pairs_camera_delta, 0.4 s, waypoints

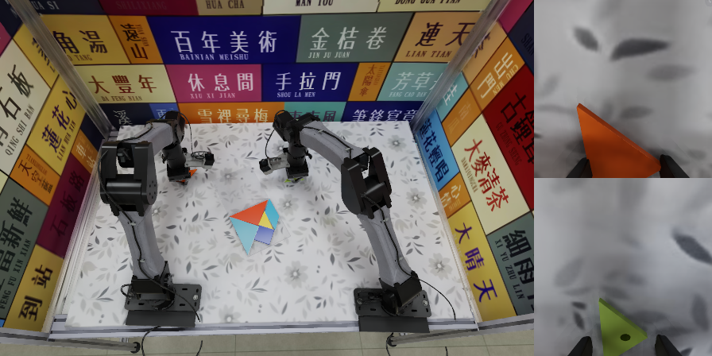R 89 -13 1037, -1 50 86, -15 -85 50, 49. L -282 -6 1037, -1 50 87, 20 85 -49, 49. Camera 906, 1 -51 -86

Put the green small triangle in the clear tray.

R: position x=-1 y=+2 z=+6 rotation rx=+0.0 ry=+0.0 rz=-0.2 grip=-1 | L: position x=+0 y=+0 z=+0 rotation rx=-0.1 ry=+0.0 rz=+0.0 grip=-6
